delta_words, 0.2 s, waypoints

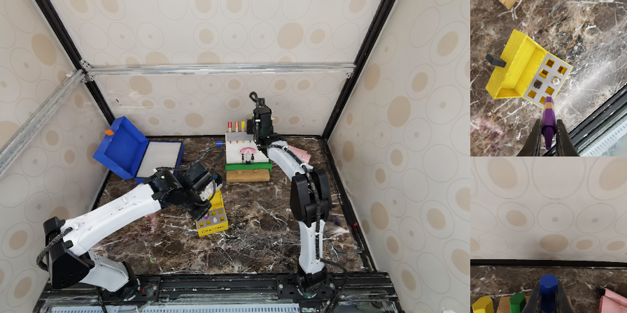R 97 630 731, -3 35 94, 100 2 3, 13. L -108 686 337, 23 94 24, 70 0 -71, 15. Camera 897, 0 77 64, 100 0 0

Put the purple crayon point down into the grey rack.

R down 8 near 3 tipnear 3 ccw 1 tipright 2 close 13 L close 9
